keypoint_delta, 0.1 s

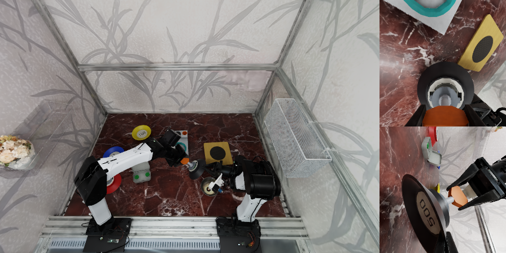R 72 802 368, -96 7 25, -7 -100 4, 3. L -35 779 399, 53 83 14, 68 -52 51, 43. Camera 905, -1 78 63, 100 1 0

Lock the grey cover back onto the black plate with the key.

R500500500500495500500504500 L502501501470523479529478524
